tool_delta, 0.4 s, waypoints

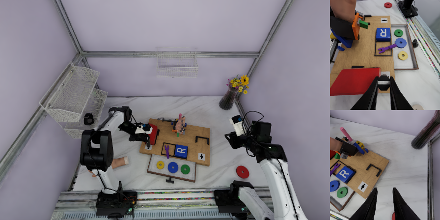R 347 664 378, -23 70 67, 95 0 33, 30. L -96 750 401, 72 67 -16, -21 -1 -98, 24. Camera 883, 1 77 63, 100 -1 0

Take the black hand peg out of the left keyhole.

R500500500499499500501 L514502488501501499476
